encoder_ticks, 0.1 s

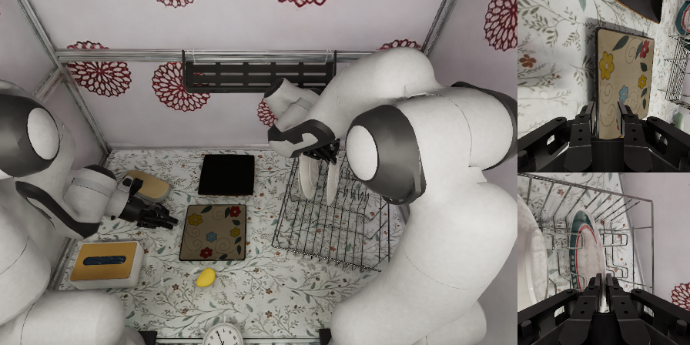R joints 8 12 7 -123 -40 114 10, 518 -293 191, -4 -60 -80, -26 -77 59, 5. L joints 0 11 9 -152 -68 126 24, 360 226 68, 0 -74 -67, 0 -67 74, 26. Camera -130 -54 903, 64 0 -77, -1 -100 0
2141,2187,2126,654,1591,3347,2162,5,2050,2175,2149,321,1274,3479,2322,26

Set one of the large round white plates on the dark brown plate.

2142,2187,2125,654,1592,3347,2162,0,2050,2175,2149,321,1274,3479,2322,27
